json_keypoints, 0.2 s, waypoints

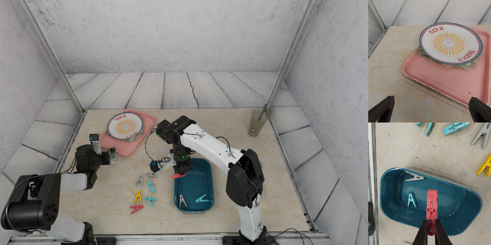R 233 -46 158, -10 0 -100, 95 28 -9, 12. L 390 326 89, 89 5 -45, 4 -100 -2, 93. Camera -153 -57 875, 67 0 -74, -1 -100 0
{"right": {"points": [244.9, -46.4, 277.9, 218.0, -50.8, 160.0, 248.3, -41.8, 157.0]}, "left": {"points": [283.1, 320.6, 143.6, 392.4, 269.7, 87.9, 387.4, 383.0, 90.1]}}

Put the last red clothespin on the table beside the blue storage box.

{"right": {"points": [274.7, 5.4, 257.2, 250.1, -2.1, 139.6, 269.2, 3.1, 136.9]}, "left": {"points": [283.1, 320.6, 143.5, 392.4, 269.2, 88.0, 387.4, 383.3, 90.1]}}
